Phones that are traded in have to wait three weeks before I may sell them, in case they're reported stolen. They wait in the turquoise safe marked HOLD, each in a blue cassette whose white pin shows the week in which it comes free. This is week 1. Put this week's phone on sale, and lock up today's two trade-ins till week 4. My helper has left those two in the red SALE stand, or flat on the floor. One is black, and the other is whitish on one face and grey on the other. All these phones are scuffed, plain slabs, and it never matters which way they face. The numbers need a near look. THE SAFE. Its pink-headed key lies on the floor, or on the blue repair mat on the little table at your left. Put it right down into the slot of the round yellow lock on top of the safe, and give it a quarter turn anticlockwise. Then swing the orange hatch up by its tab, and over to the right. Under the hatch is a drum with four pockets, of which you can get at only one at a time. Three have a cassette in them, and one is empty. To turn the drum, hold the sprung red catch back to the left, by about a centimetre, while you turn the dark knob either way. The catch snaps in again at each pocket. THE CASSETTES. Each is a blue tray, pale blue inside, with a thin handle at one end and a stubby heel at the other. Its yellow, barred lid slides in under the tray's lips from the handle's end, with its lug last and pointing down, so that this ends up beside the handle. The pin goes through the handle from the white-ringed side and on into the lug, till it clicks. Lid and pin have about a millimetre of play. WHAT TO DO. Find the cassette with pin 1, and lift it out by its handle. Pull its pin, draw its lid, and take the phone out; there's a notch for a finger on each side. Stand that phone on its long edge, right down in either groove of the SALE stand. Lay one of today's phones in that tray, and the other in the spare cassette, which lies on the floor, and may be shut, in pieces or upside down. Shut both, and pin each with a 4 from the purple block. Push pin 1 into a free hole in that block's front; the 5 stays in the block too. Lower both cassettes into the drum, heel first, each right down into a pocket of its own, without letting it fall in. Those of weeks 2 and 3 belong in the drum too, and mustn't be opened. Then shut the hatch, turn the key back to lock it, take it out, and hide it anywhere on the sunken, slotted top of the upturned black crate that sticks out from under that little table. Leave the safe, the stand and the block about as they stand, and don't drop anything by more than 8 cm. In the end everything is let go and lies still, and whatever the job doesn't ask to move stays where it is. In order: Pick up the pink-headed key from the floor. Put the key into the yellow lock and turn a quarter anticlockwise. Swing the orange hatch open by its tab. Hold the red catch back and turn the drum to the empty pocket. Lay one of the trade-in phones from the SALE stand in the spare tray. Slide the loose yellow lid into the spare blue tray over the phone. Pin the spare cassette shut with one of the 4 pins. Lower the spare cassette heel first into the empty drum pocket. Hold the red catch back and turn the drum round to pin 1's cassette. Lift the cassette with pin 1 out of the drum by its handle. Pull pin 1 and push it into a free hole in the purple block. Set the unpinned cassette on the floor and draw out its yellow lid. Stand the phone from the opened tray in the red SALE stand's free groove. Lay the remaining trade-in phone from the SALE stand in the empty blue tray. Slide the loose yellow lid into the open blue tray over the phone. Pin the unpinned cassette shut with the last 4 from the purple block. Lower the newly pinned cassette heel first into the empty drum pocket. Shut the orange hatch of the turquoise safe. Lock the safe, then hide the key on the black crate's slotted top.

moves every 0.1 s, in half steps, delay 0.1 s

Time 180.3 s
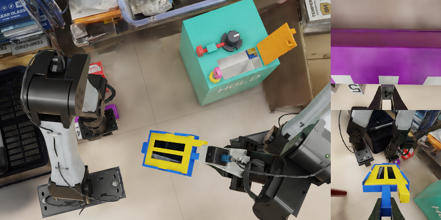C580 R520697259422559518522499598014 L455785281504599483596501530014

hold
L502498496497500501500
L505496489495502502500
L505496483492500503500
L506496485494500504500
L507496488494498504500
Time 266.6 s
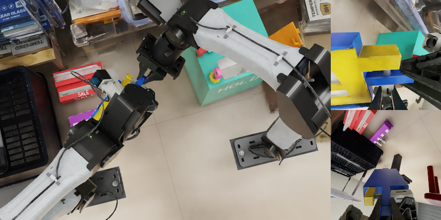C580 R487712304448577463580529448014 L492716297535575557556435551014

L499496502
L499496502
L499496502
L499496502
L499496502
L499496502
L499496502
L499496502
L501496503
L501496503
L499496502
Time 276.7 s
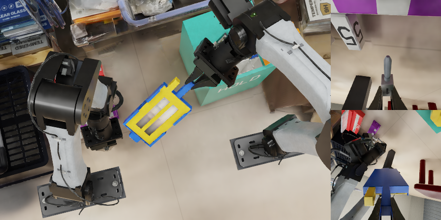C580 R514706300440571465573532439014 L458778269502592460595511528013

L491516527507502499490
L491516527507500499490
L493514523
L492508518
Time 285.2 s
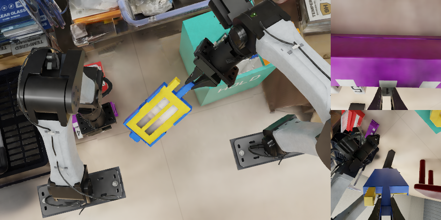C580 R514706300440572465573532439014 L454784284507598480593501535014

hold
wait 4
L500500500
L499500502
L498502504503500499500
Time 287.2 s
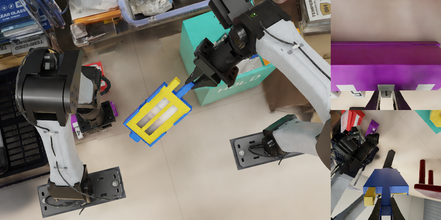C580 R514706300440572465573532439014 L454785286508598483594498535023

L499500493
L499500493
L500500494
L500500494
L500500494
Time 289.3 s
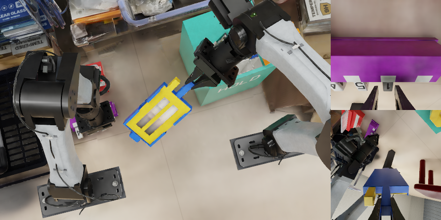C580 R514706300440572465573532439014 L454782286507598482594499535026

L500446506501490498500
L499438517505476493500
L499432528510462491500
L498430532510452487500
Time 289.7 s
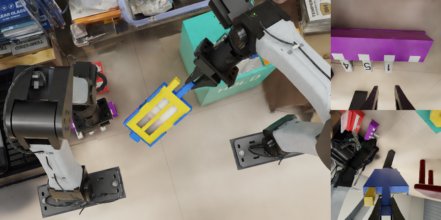C580 R514706300440572465573532439014 L453772286508598483591499540026

L502430531509448484500
L503430534510446482500
L506426542512446481500
L506422548514446482506
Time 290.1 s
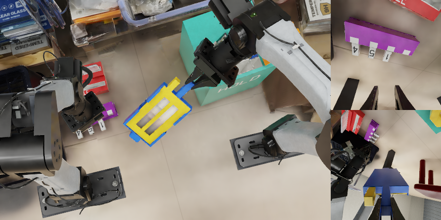C580 R514706300440572465573532439014 L452761288516598489578494562026

L504420552514446482506
L503420551512444481509
L503420551512444481506
L501418550512444481508
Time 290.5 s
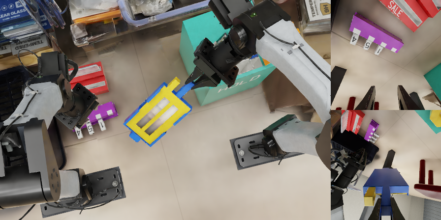C580 R514706300440572465573532439014 L451750292524597499558486580036

L501416548512444481505
L500414548514444482507
L500414548512444481505
R481494525499512502490 L499414545512444481500
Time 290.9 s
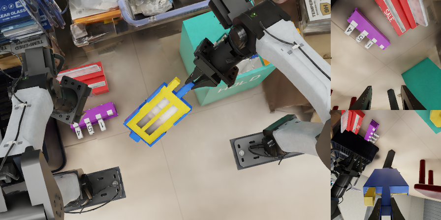C580 R514706300440572465573532439014 L451738296529595511533479592045

R463486547498524504490 L499416545512446481500
R465486548496524505490 L500434537509460484500
R459482552490528502490 L500434537509460484500
R453484556488532504490 L499430534509456484500
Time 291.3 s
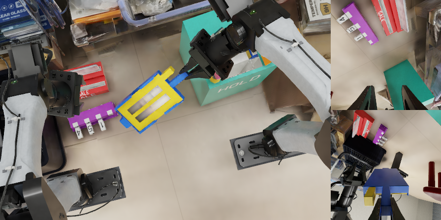C580 R510704306435571472566534433014 L450728301530593523509474596046

R458484549491526505490 L498436532508464486500
R456480549488530504490 L497430533511462485500
R452480553488530504490 L497430533509460484500
R455482551491526505490 L497436529508464486500
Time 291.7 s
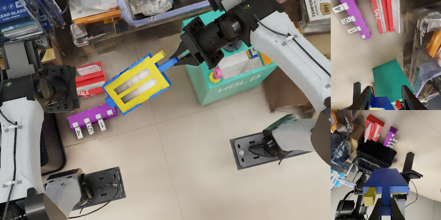C580 R504702314430569480555534424014 L450721303529591530490471595046

R461484547490526502490 L498440532507468488500
R465488542491524501490 L499450528507472488500
R464486544495524502490 L498454525506474490500
R470488542497522501490 L500456522508478492500
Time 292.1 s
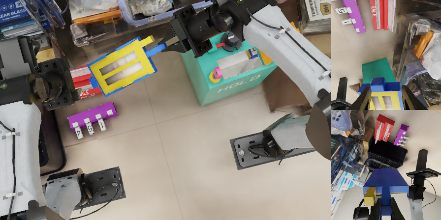C580 R498700321426566486545532416014 L449715306528589537473471592046

R478490532498516499490 L500462522507484494500
R484494524498512499490 L502476522507488494500
R488496519503506499490 L503486523506492496500
R489496515 L505492524505496498500
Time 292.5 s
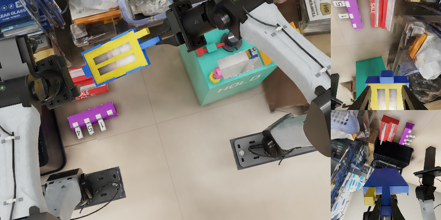C580 R495699324425565489538529412014 L449712307527588540464470589046

R489496515 L508498523
R491494516 L507506520
R491494516 L507512520501498498500
R493494512 L505512513
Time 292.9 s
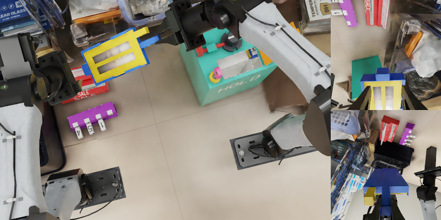C580 R495699324425566490538530412014 L449711310526586543463468587046

R495498507 L504514506
L503512503
L503512503
L505510504
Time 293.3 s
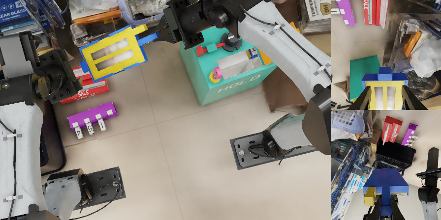C580 R494699325425566492537531413014 L450711311526586544462467587046

L505510504
L504508502
L502506501
hold
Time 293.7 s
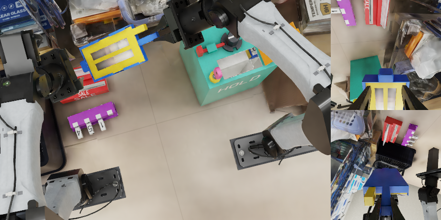C580 R494699326425566492537531413014 L450713311527586543462469587046

hold
hold
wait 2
L505508504501500498500
L507518509502500496500
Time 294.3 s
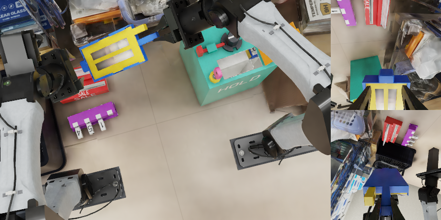C580 R494699326425566492537531413014 L450713312527586543462468587046

L510524508
L510526506
L507516505
L505512504
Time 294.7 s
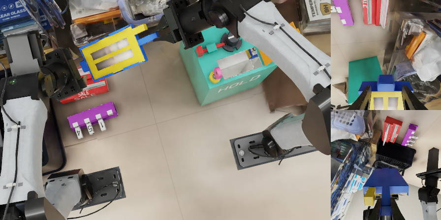C580 R494699326425566492537531413014 L451717313527586543462468587046

L504512506
L506514507
L507514505
L505514504
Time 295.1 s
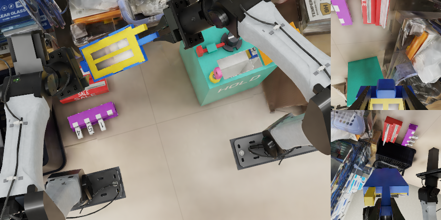C580 R494699326425566492537531413014 L452719315528586543462468587046

L504514506
L503510503
L502506501
hold
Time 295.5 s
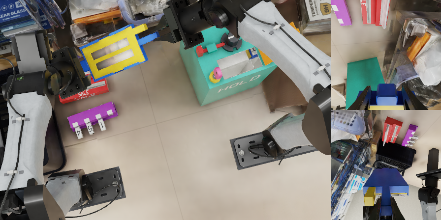C580 R494699326425566492537531413014 L453721315528586543462469587046

hold
hold
L502500501501500498460
L502500501501500498460
L500500500501500498474
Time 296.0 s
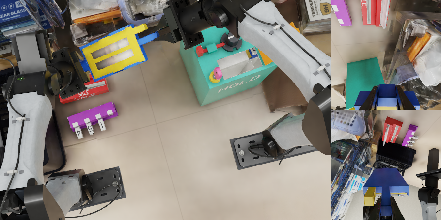C580 R494699326425566492537532413014 L453721315528586543462469587028

L500500500500500500474
L502500501500500500474
L500498500
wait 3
R501498498497500501520
R501498498497500501520
R501500498498500499515
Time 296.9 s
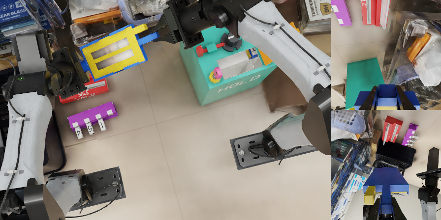C580 R493698325424564491537532413024 L452722315527586543461469587028

R510518502500504494500 L505492504
R513522505502506490500 L507490505
R513522505500506489500 L505490504
R511522505500506489500 L505490504
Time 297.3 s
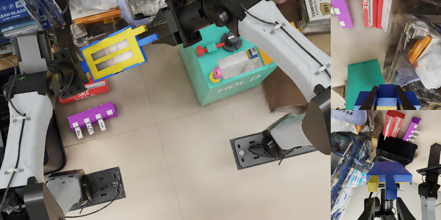C580 R493696325422562490538533413032 L452723315526587542462469587028

R510520502499504491500 L505490504
R509518499499502493500 L505490504
R508514497 L503490503
R506512496 L503492503
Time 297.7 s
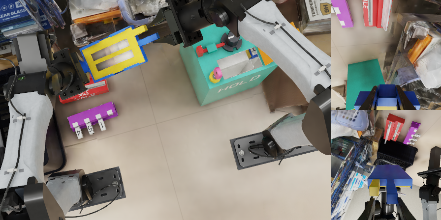C580 R493697326424565492537533413032 L452722315527587542462469587028

R503508497 L500492504
R501504498 L500492504
L498492504
L498492504
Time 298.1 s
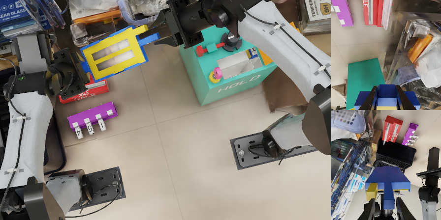C580 R494698326425566492537531413032 L453722315528586542462470587028

L498494504
L498492504
L498494504
L498494504
L498496504
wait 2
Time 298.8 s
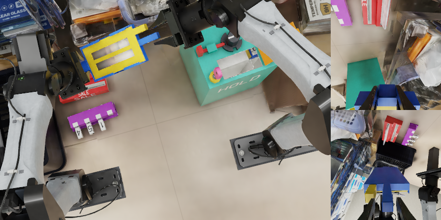C580 R494698326425566492537531413032 L453722315528586543462469587028

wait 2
R506496500
R514490504
R517482505501500503500
R520470510505502504500
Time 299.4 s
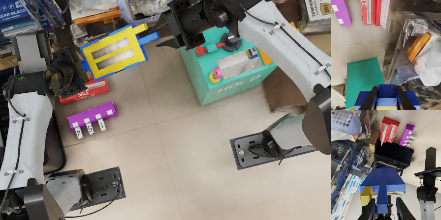C580 R495699325426567490538529412032 L453721315527586543462469587028

R525460508507500505500 L512522498500516506490
R530450502510496506500 L523544497496530514490
R522460479522486505500 L532566496494540519490
R509472458533476505500 L532584492490544524490
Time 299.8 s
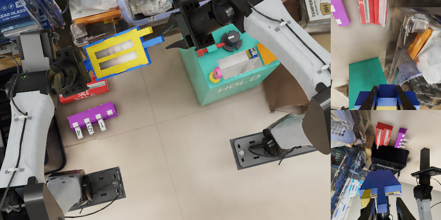C580 R501700324429569487539524411032 L455722316529586542469466589028

R504482458529478503500 L517574485491534522490
R503510447525476497500 L514576478488532523490
R505526441526474494500 L514578476488534523490
R504526443526476494500 L513582473486532522490
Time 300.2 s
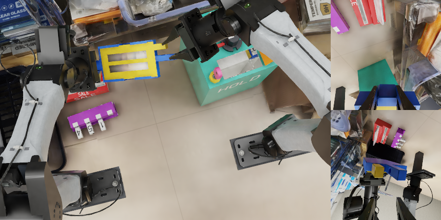C580 R502700316430570486550533420032 L460729318529588537489465593028

R503522445529476493500 L512584470486534522490
R502526442532474492500 L514586471487534525490
R503526447529476493500 L512582470486532522490
R504528450529476493500 L512584466486534524490
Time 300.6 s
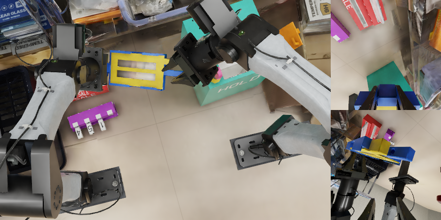C580 R502706303436575482563538432032 L464736319527591531508466594028

R505530448531476493500 L510586465485536526490
R503526451529478493500 L509580467487532525490
R504528450529478493500 L509580469487534525490
R502530449531478493500 L507578473489536526490
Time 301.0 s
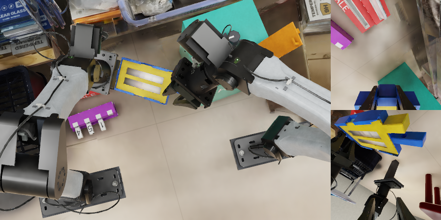C580 R503712292443580481575541448032 L468744318524594524527470592028

R504528454526480494500 L506574470487532525490
R504532458529480493493 L508574475488536528490
R503538458532478492493 L511574483492540529490
R502532468526482494500 L505562487494534526490
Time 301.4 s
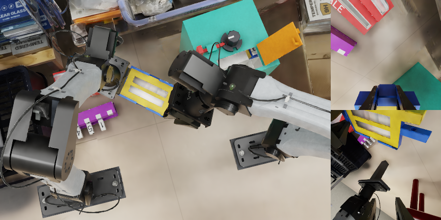C580 R503719281450585481584542465028 L472753315519597517544477587028

R503538477527482492500 L505564487494536526490
R500546478532478492500 L507570488495540528490
R502562479533470488500 L514582486493548532490
R506572492535468484500 L513588479492550536490
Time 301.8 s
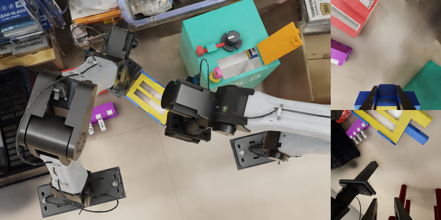C580 R504726273458589484590540483026 L477761316513598513562482577028

R507576509536468482500 L508588482492548536490
R507578520537466483500 L504584484494548534490
R506580528537464485500 L494586484495536528490
R507582531537462483500 L484586482497524523490
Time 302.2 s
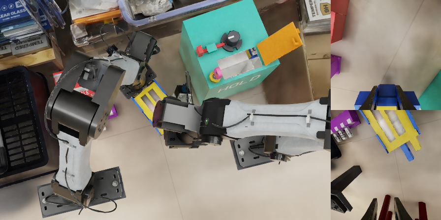C580 R505740272470595490595531505026 L483773316505600508579491560028

R508582532536460482500 L474566478494514519490
R508582532536458482500 L471544475493508517490
R508580532536458482500 L474526478496506516490
R507576529536458482500 L476522479496506514490
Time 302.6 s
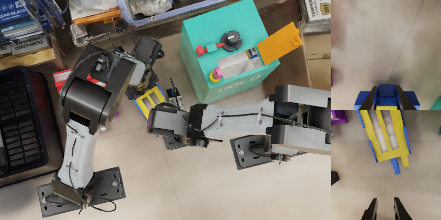C580 R507755275481598499594519528026 L483780316502600508583494555028

R504550526527470487500 L475522477496506516490
R503542525524476488500 L476522475495506513490
R496538524523478492500 L477520477495504513490
R495540522522480494500 L481516479496502509490
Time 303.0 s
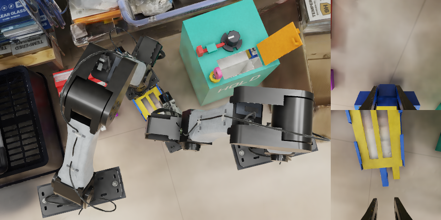C580 R509765278490599507589506545026 L482781316500600508584496554028

R490526520519484497500 L485510483498500506490
R489520517515490500500 L492506484
R486518514512494503500 L495504487
R485516511509496504500 L498502495
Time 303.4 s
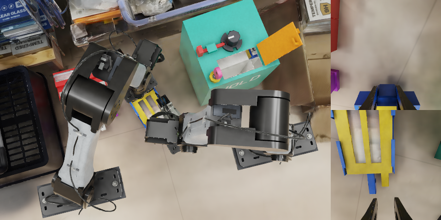C580 R510771279493599511586500552026 L480782314496600507584499553028

R487514510510498502500
R487514510508498501500
R485514509507498503500
R483512510508500506500
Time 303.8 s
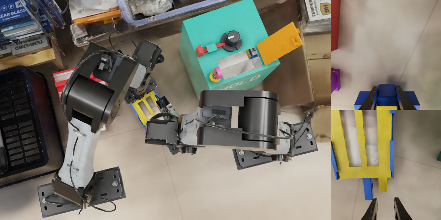C580 R511775279494599512585498553026 L480782314496600507585499553028

R480506511508500506500
R485500511507500503500
R483498510507500505500
R481496509507500505500
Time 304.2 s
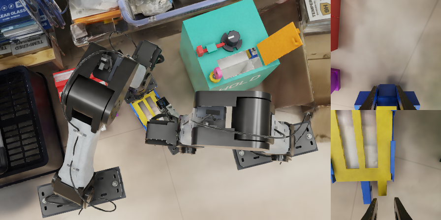C580 R511776279494599513584498553026 L480782314496600507585499553028

R481496509507500505500
R481496509507500505500
R482496508507500505500
R482496506504500506500
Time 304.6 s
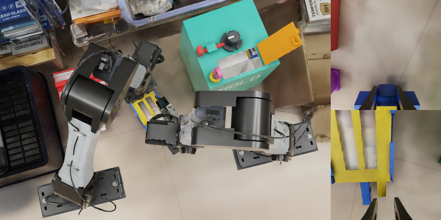C580 R510776280494599514584497554026 L480782314496600507585499553028

R486496503
R493498501
R496498500
hold
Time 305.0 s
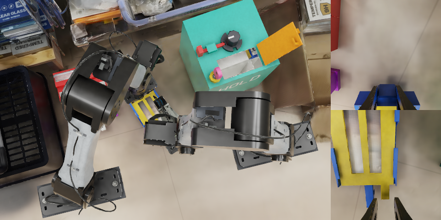C580 R508776280492598516584498554026 L480782314496600507585499553028

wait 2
L500506500
L497514501
L496518500498498499490
L496520498
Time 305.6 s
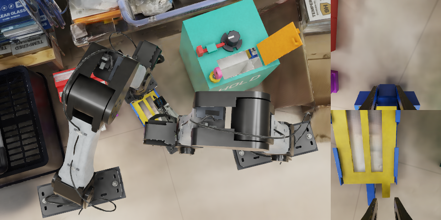C580 R508776280492598516584498554026 L480783314496600507585499553028

L499512502
L500512504
L501512507
L501510507
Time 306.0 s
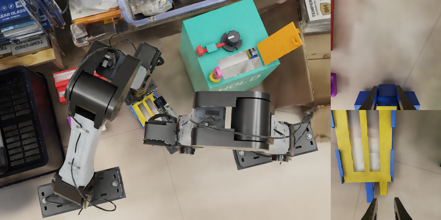C580 R508776280492598516584498554026 L480786313496600506585500553028

L502506505
L502500510
L502500510
L502500510
L502500510
L502500510
L502500510
L502500510
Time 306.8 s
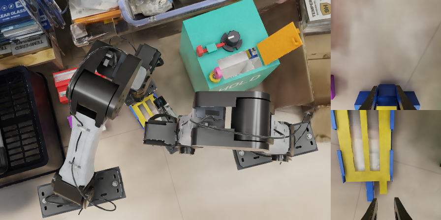C580 R508776280492598516584498554026 L480787313496600506584500554028

L501500507
hold
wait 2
R500516500502502501500
R499532497
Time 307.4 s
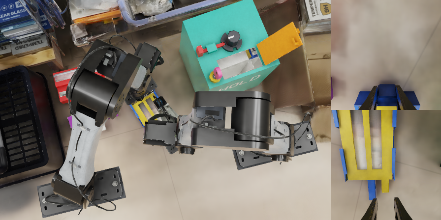C580 R508776281491598516584499554026 L480787313497600506584499554028

R510544498503502497500
R519546497503504493500
R517534501504504495500
R514530504504504495500
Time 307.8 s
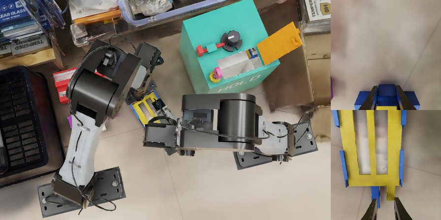C580 R506781280489598516584501554026 L480787313497600506584499554028

R515526506504502495500
R517528505502502494500
R516526504504502495500
R517526505502502494500
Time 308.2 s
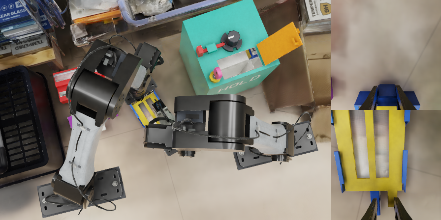C580 R506784280487598516585502553026 L480787313497600506584499554028

R517528505502502494500
R520528504502502494500
R518528503503500493500
R519528501501500492500
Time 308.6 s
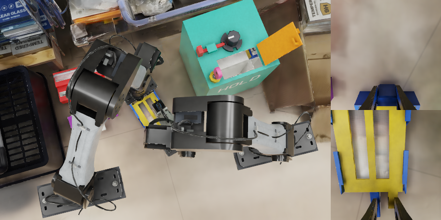C580 R506784280487598517585502553026 L480787313497600506584499554028

R519528501500500494500
R519528501500502494500
R519528501500500494500
R519528501499500493500
R519528501499502493500
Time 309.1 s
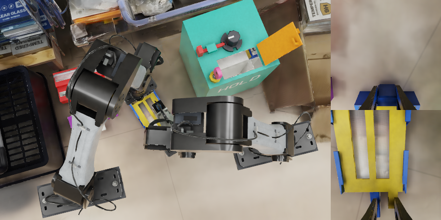C580 R506784280487597518584502554026 L480787314497600506584499554028

R519528501499502493500
R519516501499502493500
R521504502497500492500
R520492504498500490500
R520482504498500490500
R514470504496500494500
R502464505
R502462505496500498500
